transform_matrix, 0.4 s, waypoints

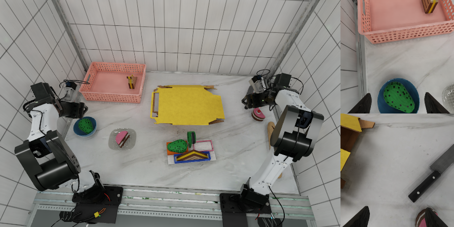R 469 -375 107, 55 29 -78, 38 -92 -8, 68. L 333 437 160, 64 -9 -77, -14 -99 -1, 74. Camera -145 0 856, 56 3 -83, 5 -100 1
right matrix: 0.744 0.383 0.547 0.469 0.258 -0.920 0.293 -0.375 0.616 -0.077 -0.784 0.107; gripper: 0.068
left matrix: 0.759 -0.141 0.635 0.333 -0.112 -0.990 -0.086 0.437 0.641 -0.006 -0.767 0.160; gripper: 0.074

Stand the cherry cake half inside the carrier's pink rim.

right matrix: 0.608 0.345 0.715 0.443 0.226 -0.939 0.260 -0.437 0.761 0.004 -0.649 0.106; gripper: 0.067
left matrix: 0.761 -0.140 0.634 0.333 -0.112 -0.990 -0.085 0.436 0.640 -0.006 -0.769 0.160
